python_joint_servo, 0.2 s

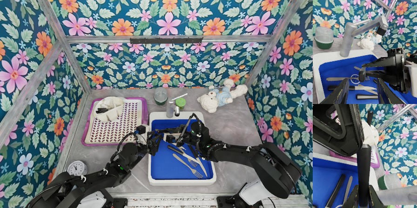R joints 39 89 38 34 -18 -55, 310 12 150, 51 80 -31, 68 -16 71, 15. L joints -42 69 16 47 -2 -21, 271 67 182, 76 -65 -10, -58 -73 35, 45. Camera -109 70 892, 63 0 -78, -1 -100 -1
right.servo_j([0.683, 1.559, 0.659, 0.594, -0.310, -0.951])
right.gripper.move(0.015)
left.servo_j([-0.730, 1.199, 0.278, 0.828, -0.029, -0.361])
left.gripper.move(0.045)

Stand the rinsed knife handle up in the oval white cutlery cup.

right.servo_j([0.680, 1.548, 0.666, 0.596, -0.310, -0.948])
right.gripper.move(0.000)
left.servo_j([-0.730, 1.290, 0.318, 0.903, -0.037, -0.376])
left.gripper.move(0.046)
